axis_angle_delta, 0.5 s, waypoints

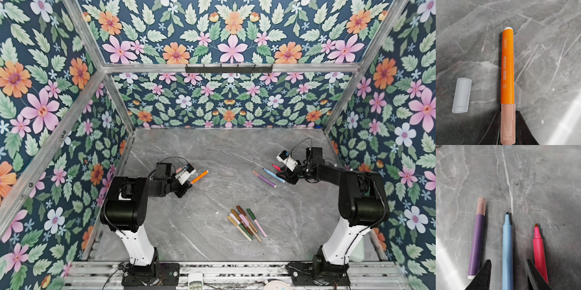R 413 -239 54, 43 56 -70, 77 -64 -3, 42. L 372 203 14, 45 -52 -73, -75 -66 0, 14. Camera -113 57 903, 64 1 -77, 0 -100 -1

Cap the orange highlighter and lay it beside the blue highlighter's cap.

right position: 0.0 0.0 -0.1; rotation: 0.42 0.90 -0.15 0.1; gripper: 4.2
left position: 0.0 -0.1 0.2; rotation: -0.71 -0.09 -0.70 0.7; gripper: 4.2
